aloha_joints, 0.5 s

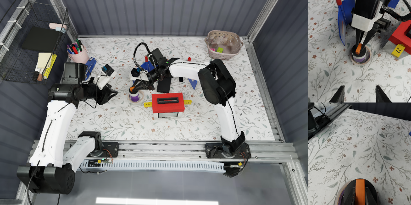R joints 43 126 91 -20 -54 -52, 286 137 95, -29 83 -47, 94 34 3, 11. L joints -1 47 50 -58 30 35, 210 217 198, 49 -51 -71, -72 -69 0, 40. Camera -196 23 840, 47 2 -88, 1 -100 -1
[-0.023, 0.827, 0.879, -1.004, 0.530, 0.619, 0.44, 0.743, 2.197, 1.586, -0.357, -0.937, -0.900, 0.12]

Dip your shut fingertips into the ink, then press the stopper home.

[-0.023, 0.827, 0.879, -1.004, 0.530, 0.619, 0.44, 0.739, 2.230, 1.572, -0.392, -0.897, -0.898, 0.00]
